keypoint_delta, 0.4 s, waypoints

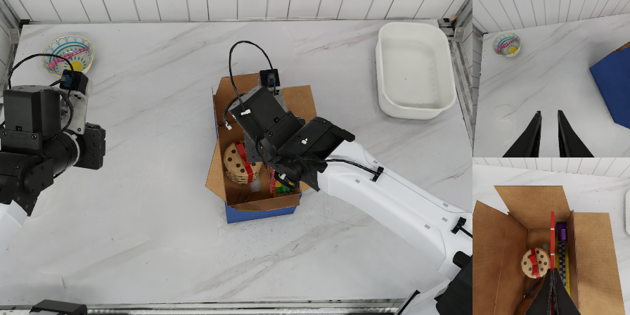R 60 679 351, -6 80 60, 99 -1 12, 4. L -253 646 330, 11 77 63, 99 -1 -17, 25. Camera 846, 0 91 40, 100 0 0

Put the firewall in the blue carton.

R501534501503499500494499499 L500500500504500499495500501
